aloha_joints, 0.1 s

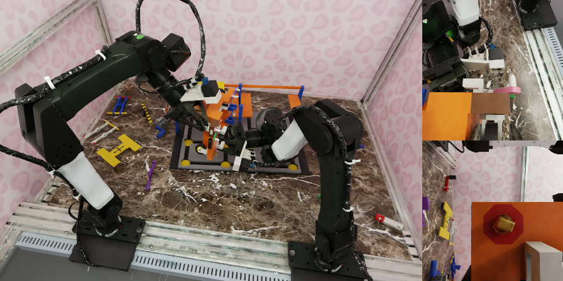R joints 30 118 46 80 -76 -86, 246 38 164, -30 95 5, -2 -6 100, 31. L joints -30 83 91 -79 39 65, 200 60 279, -14 -66 -74, -98 21 0, 25. Camera -278 -32 746, 67 10 -74, 15 -99 0
[-0.524, 1.445, 1.588, -1.373, 0.685, 1.142, 0.26, 0.529, 2.061, 0.805, 1.405, -1.322, -1.506, 0.32]

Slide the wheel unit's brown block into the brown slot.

[-0.527, 1.445, 1.589, -1.366, 0.678, 1.140, 0.33, 0.532, 2.064, 0.807, 1.411, -1.331, -1.508, 0.00]
